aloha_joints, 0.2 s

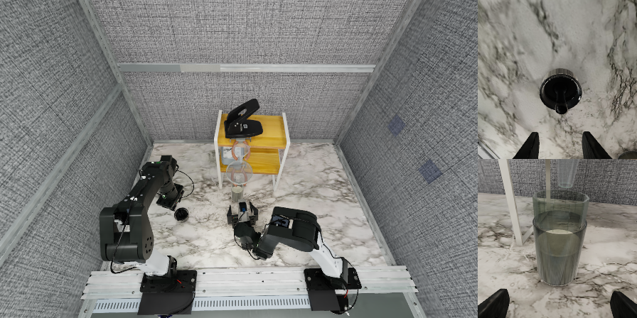R joints 68 129 44 67 58 14, 289 35 50, 98 15 -15, 16 -99 3, 89. L joints 1 89 66 -68 0 -71, 263 311 115, 0 0 -100, 95 -31 0, 39. Camera -135 58 882, 65 -2 -76, -1 -100 1
[0.025, 1.553, 1.160, -1.185, -0.004, -1.237, 0.43, 1.190, 2.249, 0.768, 1.177, 1.019, 0.239, 0.96]

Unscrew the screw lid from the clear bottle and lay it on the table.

[0.062, 1.517, 1.275, -1.331, -0.011, -1.031, 0.44, 1.272, 1.992, 0.606, 1.007, 1.061, 0.325, 0.97]
